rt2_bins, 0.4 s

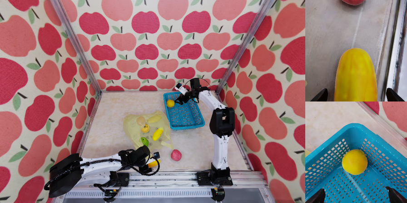R 537 -153 146, 41 52 -75, 78 -63 0, 85. L 91 76 33, 12 -53 -84, -97 -23 0, 81. Camera -115 58 891, 64 0 -77, -1 -100 -1

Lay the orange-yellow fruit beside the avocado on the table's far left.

0 128 128 128 128 128 128 21 128 127 128 128 128 128 145
